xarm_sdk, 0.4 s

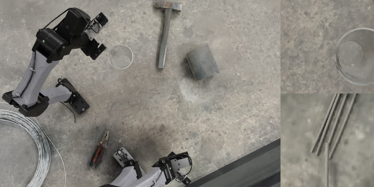R 165 -358 46, 3 -39 -92, -99 -12 2, 2. L 274 273 313, 45 1 -89, 0 -100 0, 92. Camera 241 -27 1134, 3 4 -100, 76 -65 0
right.set_servo_cartesian([164.8, -358.2, 45.8, 178.6, -23.1, -82.8])
right.set_gripper_position(20)
left.set_servo_cartesian([274.2, 273.1, 312.5, -179.7, -27.0, 0.2])
left.set_gripper_position(850)

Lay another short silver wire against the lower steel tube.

right.set_servo_cartesian([154.0, -410.2, 37.1, 178.9, -27.5, -102.0])
right.set_gripper_position(0)
left.set_servo_cartesian([274.1, 273.0, 312.6, -179.7, -27.0, 0.1])
